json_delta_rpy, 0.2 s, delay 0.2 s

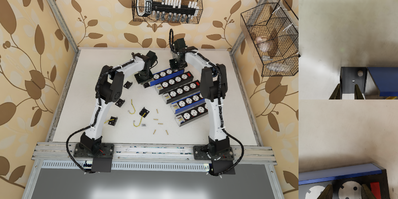R 533 -132 59, 39 13 -91, 31 -95 0, 40. L 431 64 28, 17 2 -98, 45 -89 6, 20. Camera -184 17 884, 50 1 -87, 2 -100 0

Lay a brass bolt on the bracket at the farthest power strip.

{"right": {"grip": 0.42}, "left": {"position": {"x": 0.2, "y": -1.2, "z": 21.7}, "rotation": {"roll": 0.0, "pitch": 0.2, "yaw": 0.0}}}
